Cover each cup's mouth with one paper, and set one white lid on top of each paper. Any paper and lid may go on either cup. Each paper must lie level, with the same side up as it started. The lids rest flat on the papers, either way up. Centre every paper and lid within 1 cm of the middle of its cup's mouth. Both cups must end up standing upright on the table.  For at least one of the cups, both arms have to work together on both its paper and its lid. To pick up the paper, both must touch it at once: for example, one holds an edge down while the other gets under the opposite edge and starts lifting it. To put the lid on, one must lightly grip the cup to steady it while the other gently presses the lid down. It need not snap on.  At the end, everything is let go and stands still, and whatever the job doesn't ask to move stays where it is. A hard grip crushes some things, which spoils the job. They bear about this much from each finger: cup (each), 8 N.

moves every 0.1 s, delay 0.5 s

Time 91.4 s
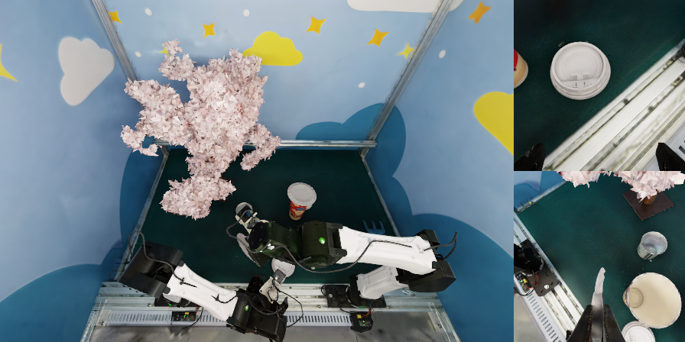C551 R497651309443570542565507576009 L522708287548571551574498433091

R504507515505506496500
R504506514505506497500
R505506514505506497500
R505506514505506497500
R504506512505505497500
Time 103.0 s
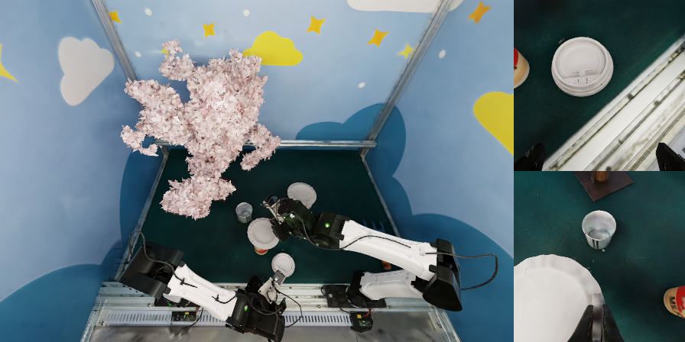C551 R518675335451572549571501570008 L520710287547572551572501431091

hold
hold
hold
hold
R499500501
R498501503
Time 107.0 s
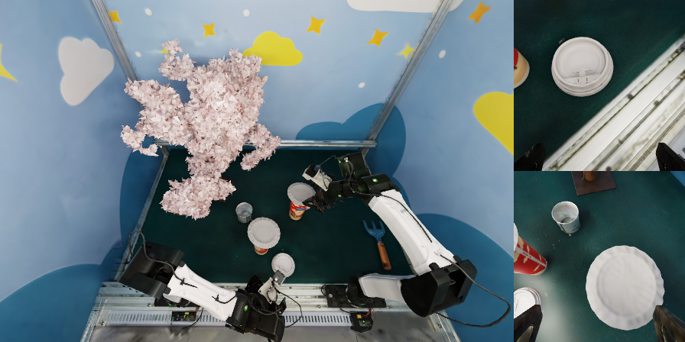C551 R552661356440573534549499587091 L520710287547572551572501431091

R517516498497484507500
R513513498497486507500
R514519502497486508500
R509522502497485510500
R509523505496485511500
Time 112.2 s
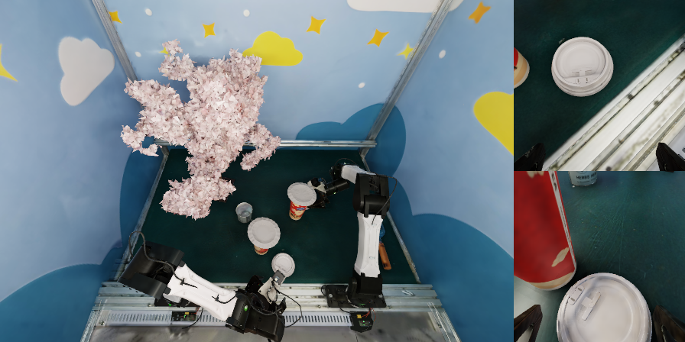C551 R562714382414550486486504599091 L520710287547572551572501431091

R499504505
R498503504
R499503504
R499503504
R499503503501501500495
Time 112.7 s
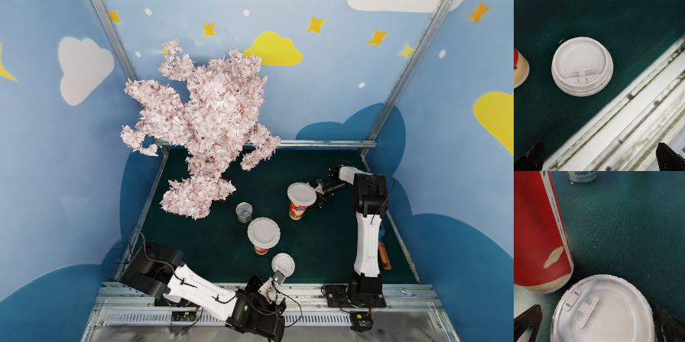C551 R560717382414550486486504599091 L520710287547572551572501431091

R499502502501501500495
R499500501500500500495
R500499501500500499495
R500499500500500499495
R501500500500500499495
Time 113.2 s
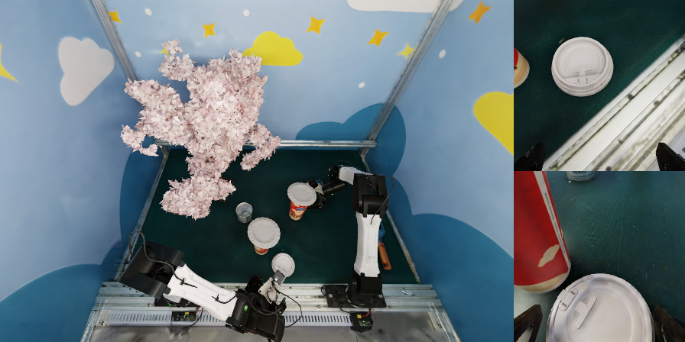C551 R560718383414550487487503599090 L520710287547572551572501431091

R501500500500499499495
R501500500501499498495
R502501500501499498495
R502501500501499498495
R502501500501499498495
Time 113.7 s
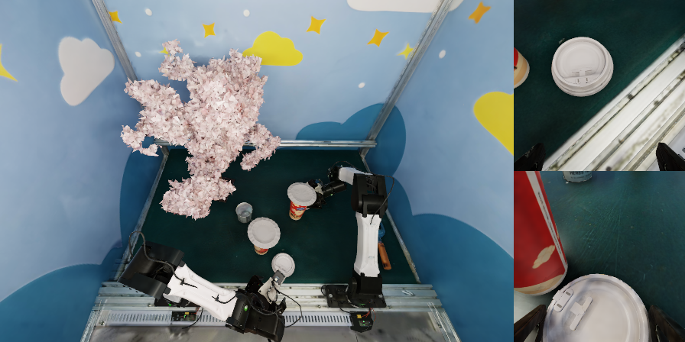C551 R560718383414549488488503599082 L520710287547572551572501431091

R502501500500499498495
R502501500500499498495
R502502500500500499509
R501502500500500499495
R501502500500500500495
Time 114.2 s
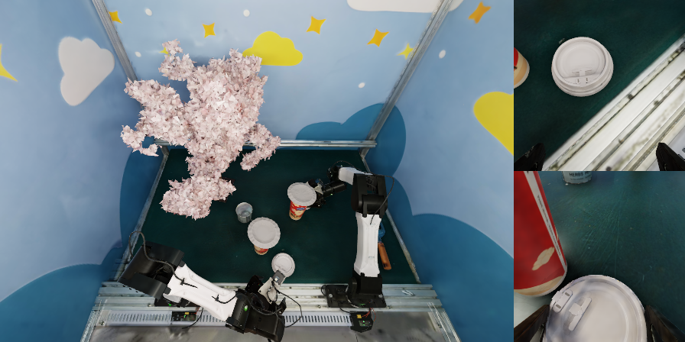C551 R560717384413548488488503599076 L520710287547572551572501431091

R501502500500500500495
R501502500500500500509
hold
hold
hold
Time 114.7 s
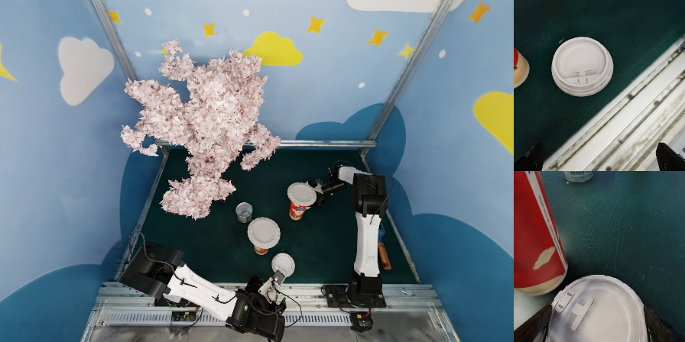C551 R560717384414550487487503599072 L520710287547572551572501431091

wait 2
R504495500500500500504
R508488501
R515477501
R521466502
R517469501499501502500
R509477498498501503500
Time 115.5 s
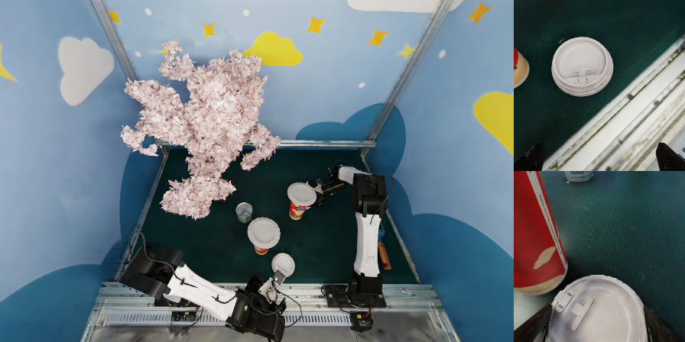C551 R560717384414550487487502599072 L520710287547572551572501431091

R500485495497501504500
R497487497498501504500
R497487498499501504500
R497487499500501504500
R497488500500501504500
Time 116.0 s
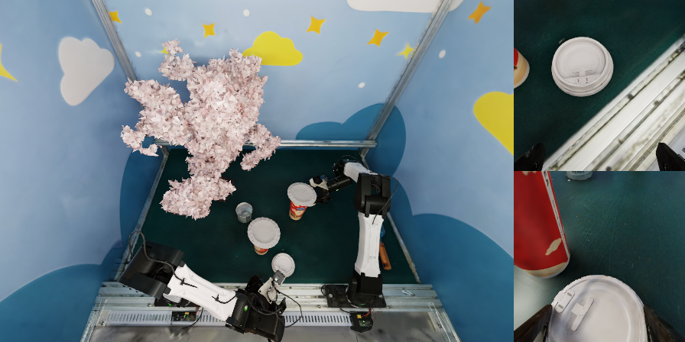C551 R566712385416553488486501599072 L520710287547572551572501431091

R497489501501501504500
R507472506502506503500
R517456510502511502500
R526438512503516501500
R531425512503520501500
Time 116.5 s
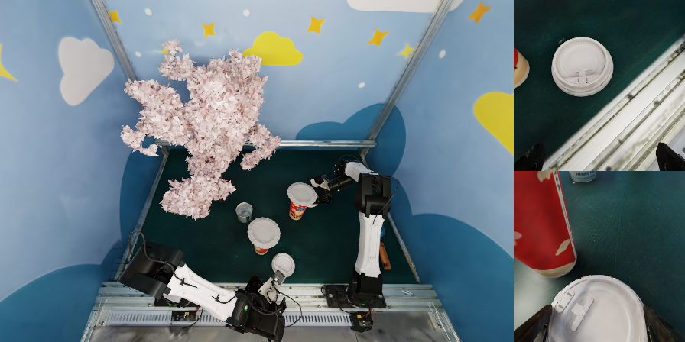C551 R566712384416553486486504599072 L520710287547572551572501431091

R528421508503521501500
R523423503501520501500
R513428495499519502500
R507431488497519503500
R491442476497516503500
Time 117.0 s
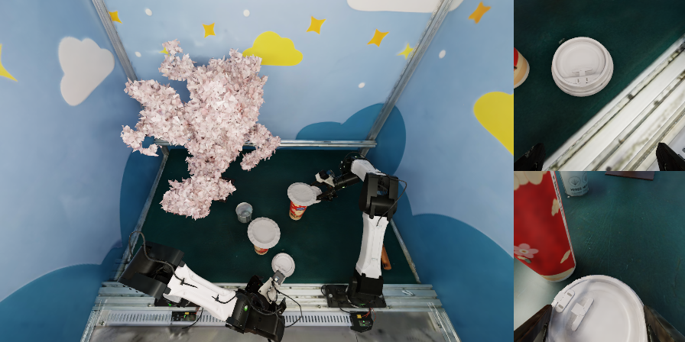C551 R571701386414551494495503600072 L520710287547572551572501431091

R479452468498514502500
R472473468498509501500
R471489475500505501500
R476501485
R482507491501503500500
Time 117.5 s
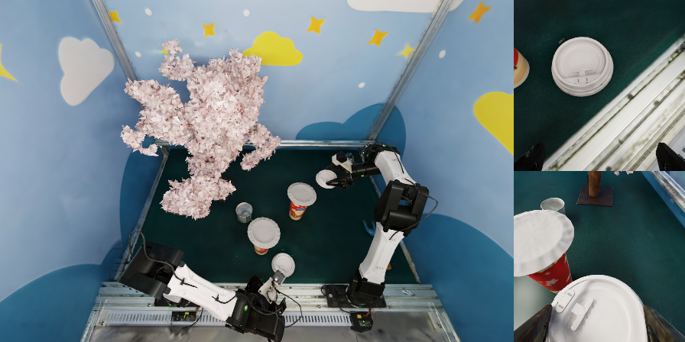C551 R578674385415550514516499599072 L520710287547572551572501431091

R489503498503502499500
R491500500504502498500
R493500500505502498500
R493502498504501498500
R494502498504501498500
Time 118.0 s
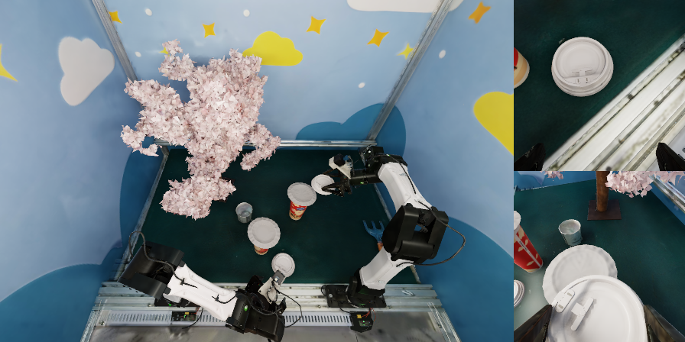C551 R567663369415550520525505597072 L520710287547572551572501431091

R495502500505501497500
R495503499505501497500
R495502499505501497500
R496502501505501497500
R498501503505502497500
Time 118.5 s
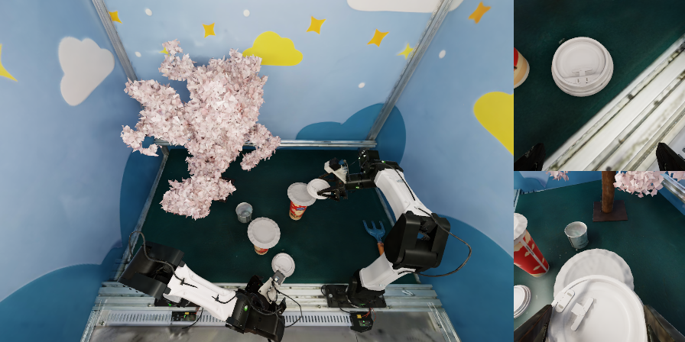C551 R563664366415549519526507596072 L520710287547572551572501431091

R500501505505502497500
R501500506505502497500
R501500506505501498500
R501500506505501498500
R501500506505501498500
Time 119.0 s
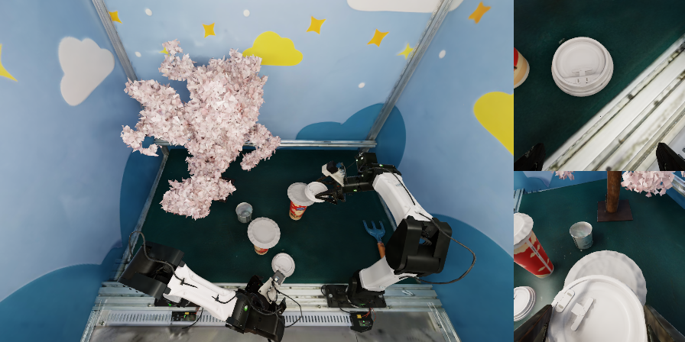C551 R561665363415549518525508597072 L520710287547572551572501431091

R501500505504501498500
R501500504503501498500
R500500502
hold
hold
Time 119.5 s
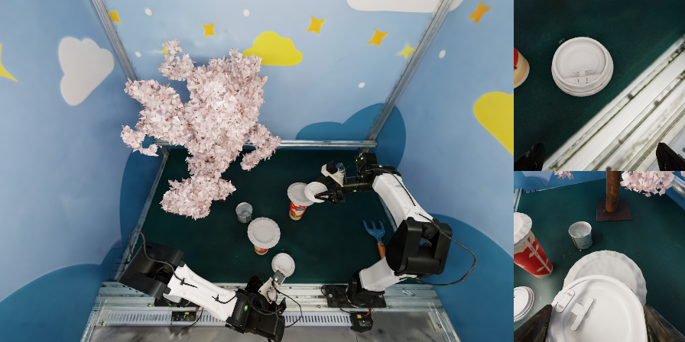C551 R560665363415549519525507596072 L520710287547572551572501431091

hold
hold
R486503504
R475505507
R469507510
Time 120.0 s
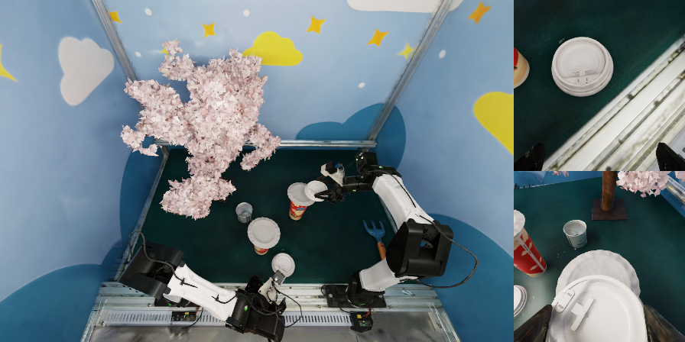C551 R561665364416551522527503596072 L520710287547572551572501431091

R474504513
R487501513502503500500
R493505512502503500500
R496509509
R496511507
R497510506
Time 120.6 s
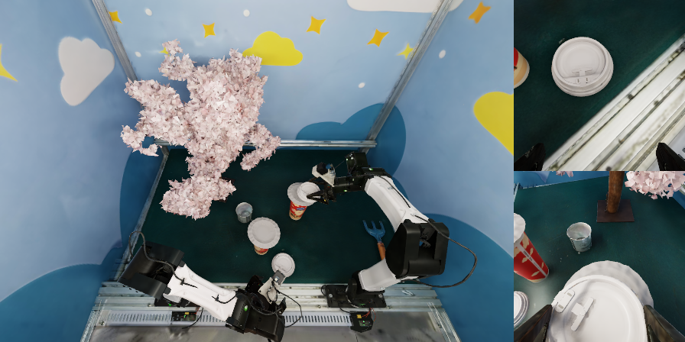C551 R553667364416551518524504597072 L520710287547572551572501431091

R499509506
R500510505
R500510505
R500510505
R499508505
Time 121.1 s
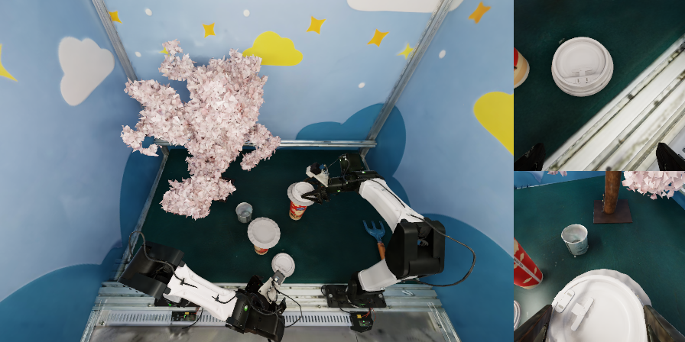C551 R549670366416551520526504597072 L520710287547572551572501431091

R500506505
R500505504
R500505504
R500504504
R500503503
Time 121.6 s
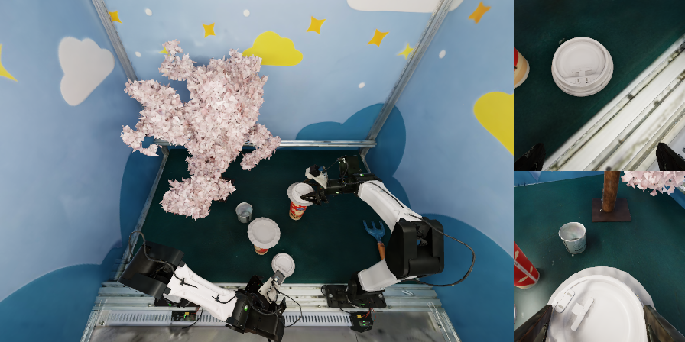C551 R549672367417551521526503596072 L520710287547572551572501431091

R500503503499500500520
R500502503499500500520
R500502502499500500513
R500501502
R500501502
R500501502
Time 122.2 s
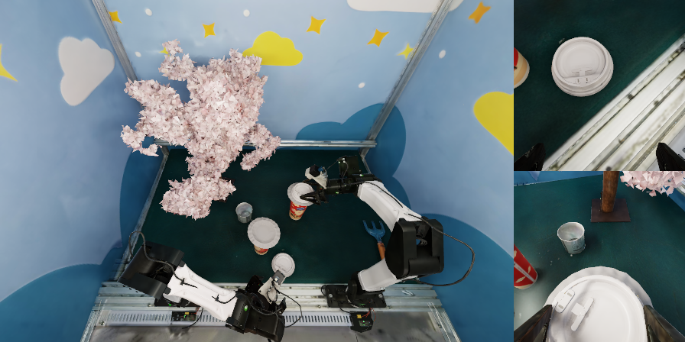C551 R549673367416551522526502596075 L520710287547572551572501431091

hold
R500498501
R500497501
R500497501
R500497501
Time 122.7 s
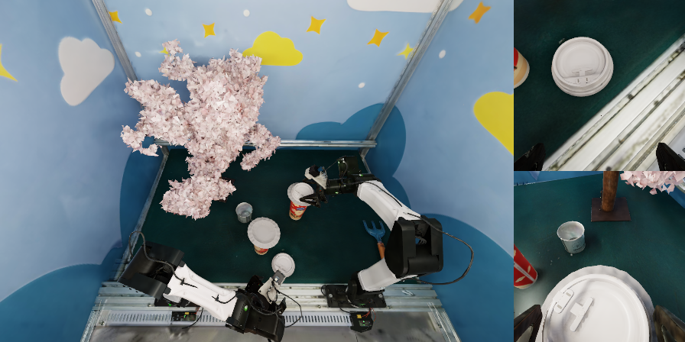C551 R549674367417551521526503596091 L520710287547572551572501431091

R500498501
hold
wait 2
R500490500 L507500510501496500500
R500480500 L515499519501493500500
R501473499 L521498528501490500500
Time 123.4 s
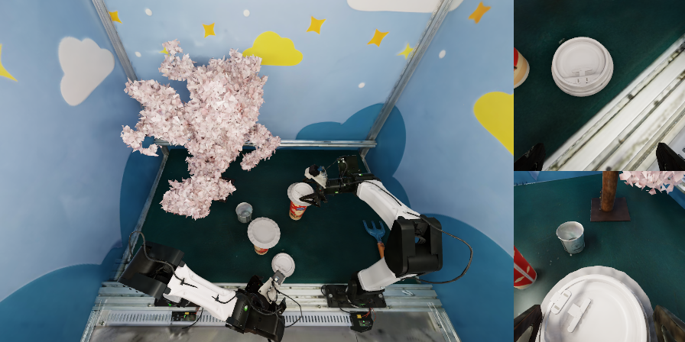C551 R549674368417551521526503596091 L520710287547572551572501431091

R503474497 L523495530500490498500
R503480494 L521494526500492498500
R503484493 L517496521500495498500
R503488493 L514497513500497499500
R502493494 L511497511500498499500
R502496495 L510497510500498499500
R502497496 L508496510
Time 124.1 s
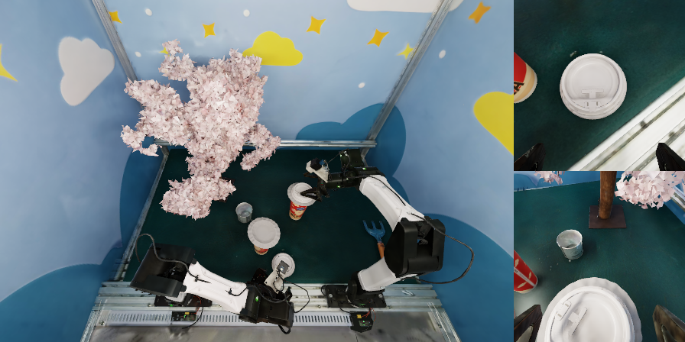C551 R549665369416550522526501596091 L525711296540572556580503440091

R502496497 L508497510499498498500
R502496498 L508497509
R502496498 L509497508499499498500
R502496499 L509497508499499499500
R501496499 L509497505
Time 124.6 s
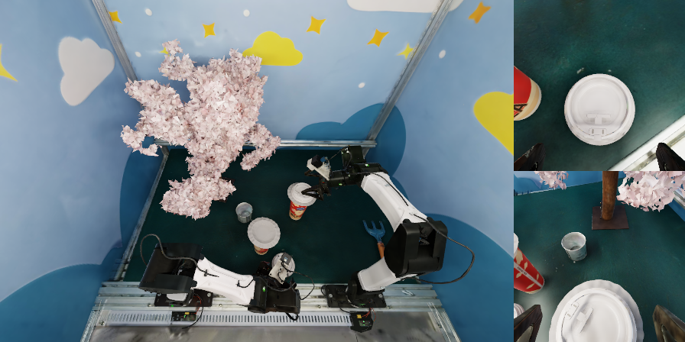C551 R549663368417551520526504596091 L527711302537572559583503445091

R500496499 L508497502
R499497499 L506498500
L506499499
L506498499
L506498499
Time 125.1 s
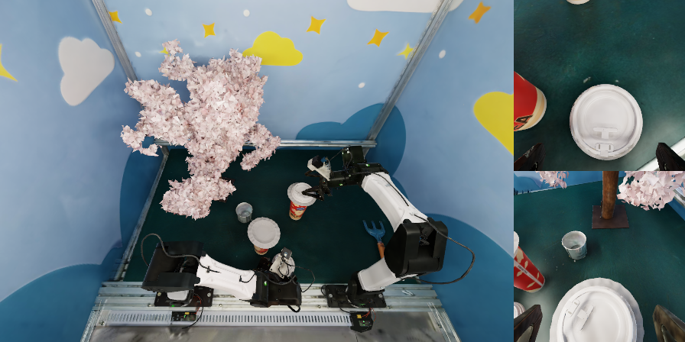C551 R550663368417551521526504596091 L528710306535571561585503448091

L505498500
L503499500
hold
hold
hold
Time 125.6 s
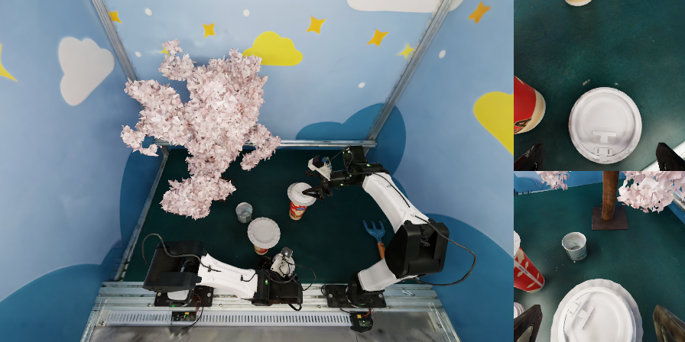C551 R550662368417551521526503597091 L529710306535572561585503448091

hold
L503508505
L505514508
L505519510
L504518508
L503514506
L500513505
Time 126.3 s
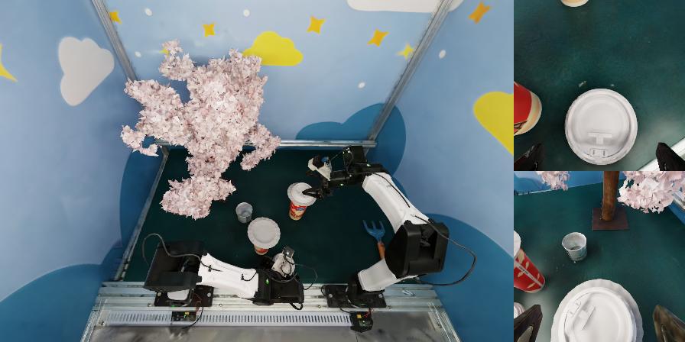C551 R550662368416551521526503597091 L530710306536572560585502447091

L498513504
L497514504
L496514504
L496513504
L495512504
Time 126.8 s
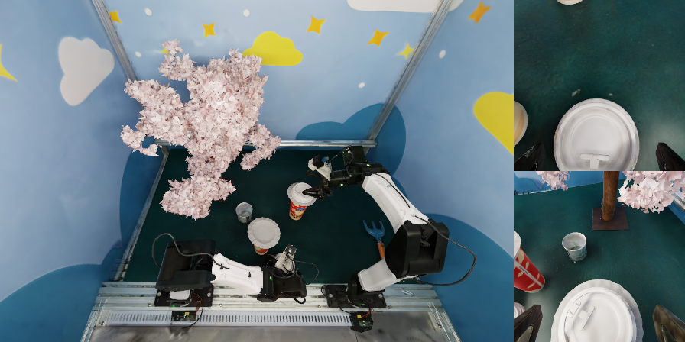C551 R550662368416551521526503597091 L533715310536571560585501448091

L495510502
L494509501
L493508499
L492507499
L492507500
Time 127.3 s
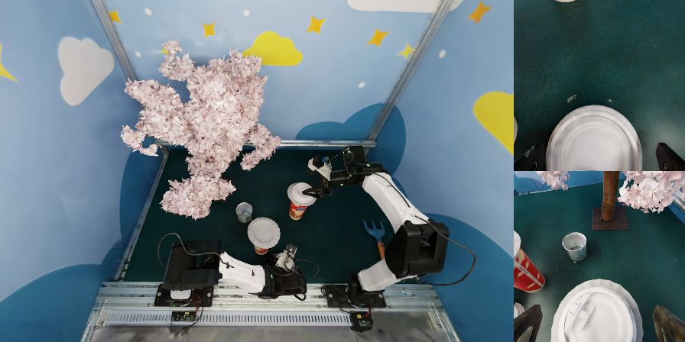C551 R550662368416551521526503597091 L535718312537571560585501447091

L491507500
L493506500500500502495
L496503500500500501495
L499501500500500500495
L500500500500500500495
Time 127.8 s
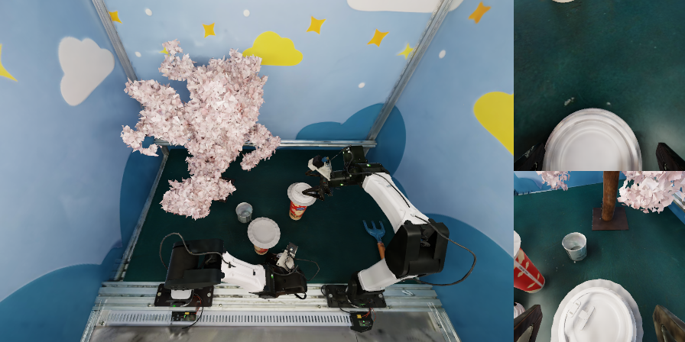C551 R550662368416551521526503597091 L535718312537571560585500447091

L499500500500500500495
L499501500500500500495
L498501499500500501495
L498502499499500501495
L498502499499500501495
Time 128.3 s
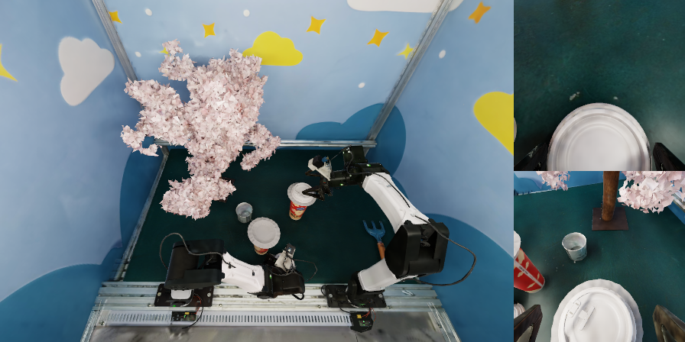C551 R550662368416551521526503597091 L533720312536572560585502447085

L497503498499500501495
L498503498499500501495
L498503498499500501495
L498503498499500501495
L498503498499500501495
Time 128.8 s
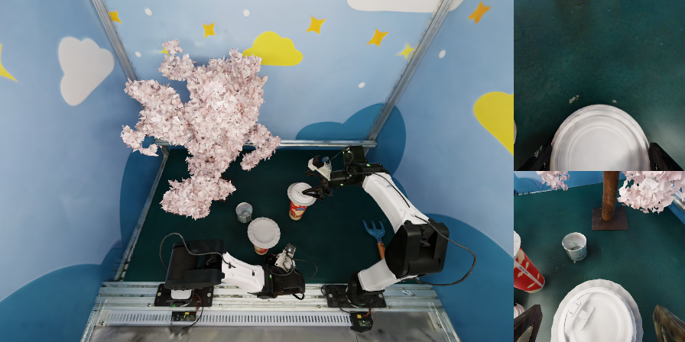C551 R550662368416551521526503597091 L534719312537571561585501447077

L498503498499500501495
L498502499499500501495
L497502499499500501495
L497502499499500501509
L497502499
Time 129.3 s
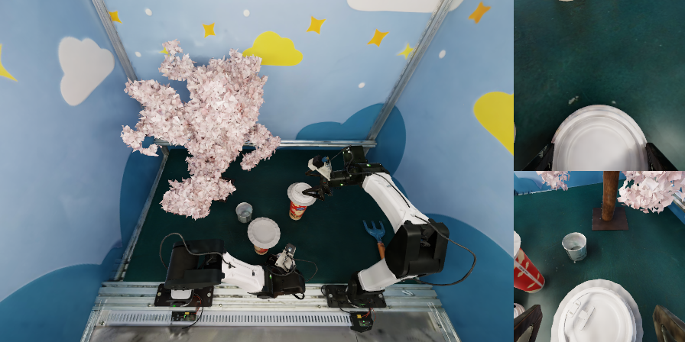C551 R550662368416551521526503597091 L534719312537570561585501447072

L497502500
L497502500
L498502500
L498502499
L498502499
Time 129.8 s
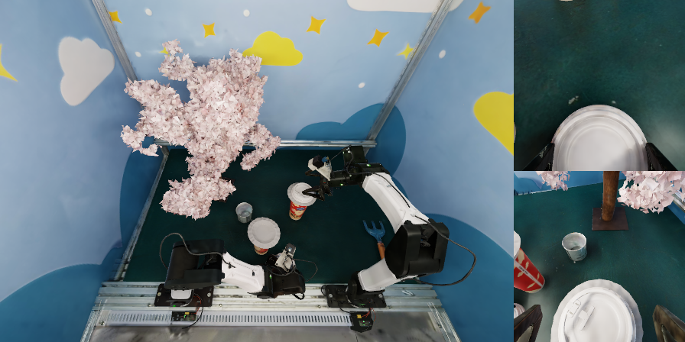C551 R550662368416551521526503597091 L534719312537570561585501447072

L498502499
L498501500
L498501500
L498501499
L498501499
L498501499
L499501500
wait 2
L500495499500500501504
L500488499
L500477500
L503466501
L507467502502501498500
L514469504503501494500
L520471506505500491500
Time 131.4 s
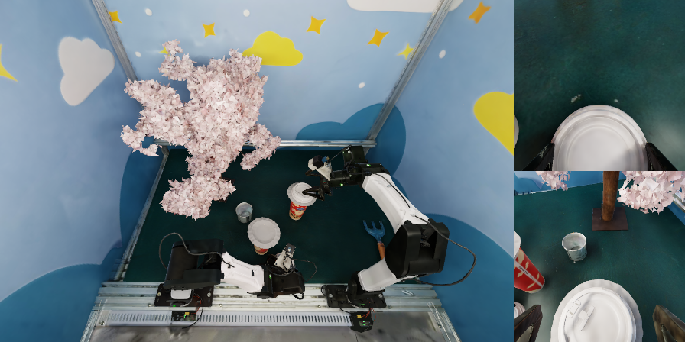C551 R550662368416551521526503597091 L533719312536571561585501448071

L524471507506500489500
L525471507506500488500
L525471507506500488500
L524472507506500488500
L521475507505499490500
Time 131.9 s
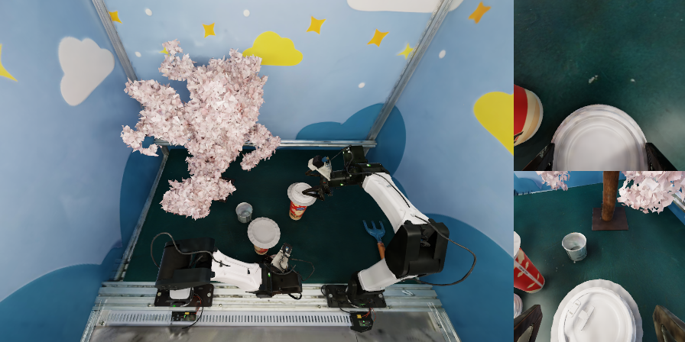C551 R550662368416551521526503597091 L527718310529578556584507447071

R496497488500499502500 L516475499505502493500
R491494476501498503500 L512475491503505497500
R488493463502496504500 L508470483502508499500
R485493454502495505500 L506465477501510501500
R484495455501495506500 L502465477501511502500
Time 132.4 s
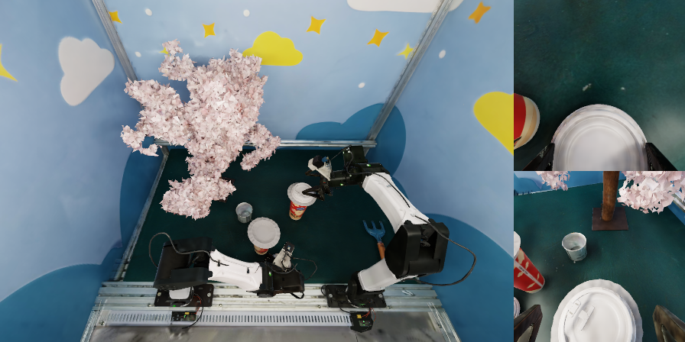C551 R550662368416551521526503597091 L531714311533575557585504447071

R486500459500495506500 L496466479501511504500
R487503462499495506500 L491467482500511505500
R488505464499495506500 L490467482500512505500
R488509465499494506500 L488466484499512505500
R488512466500494505500 L487466484499513505500
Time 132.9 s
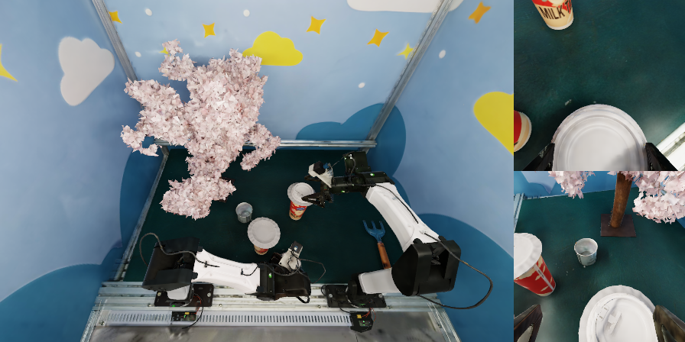C551 R547658357414547521523500597091 L537701306543570557580499441071

R488515467500494505500 L486467485499513505500
R492513478499496504500 L488481487498511505500
R492516482499496504500 L486482490498511505500
R491520484499495504500 L482481493498511506500
R489527478499493504500 L480472495498512505500
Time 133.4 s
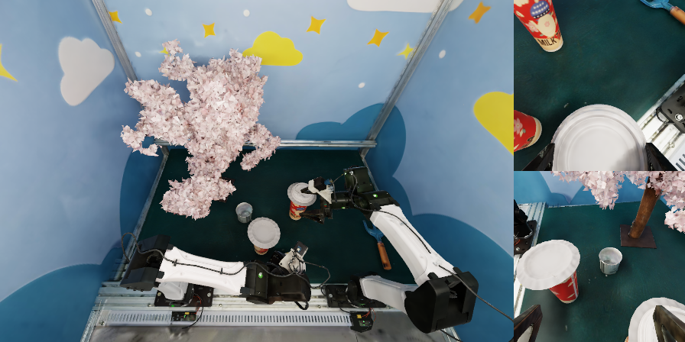C551 R542658342410541516517500599091 L536683301551568553573499431071

R492521482499495504500 L484475495498510503500
R491521486500495504500 L479483505498510503500
R489523489501494505500 L474493513498510506500
R487530487500493505500 L468496520498510506500
R489524491500494504500 L476501512498510506500
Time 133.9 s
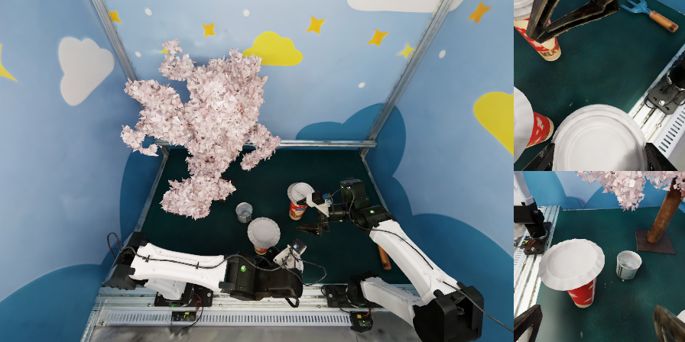C551 R538664333407536509510501599091 L531670298556568546564500423071

R489523496500495504500 L477511511498511507500
R487523499501494505500 L477521513497511508500
R487528498500494504500 L475525518497510508500
R487528500500494504500 L476523517497510506500
R488521502502495505500 L481520511497511504500
